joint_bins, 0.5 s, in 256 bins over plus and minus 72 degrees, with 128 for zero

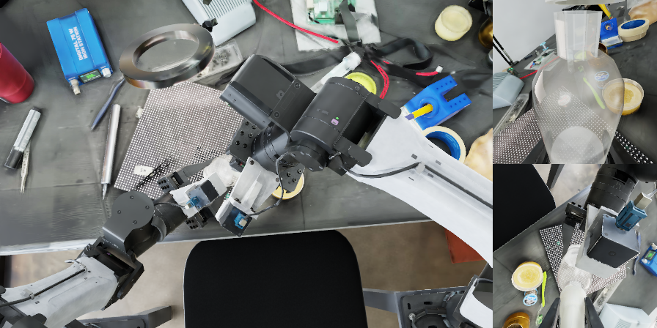R joints 51 111 113 -73 -13 -95, 245 35 213, 2 39 -92, 53 78 34, 24. L joints -36 87 15 56 16 25, 267 78 104, 58 -76 -28, -81 -49 -33, 50. Camera 89 44 820, 26 -2 -97, -8 -100 0

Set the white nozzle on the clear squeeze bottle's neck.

128 128 126 131 128 128 52 128 128 128 128 128 128 118
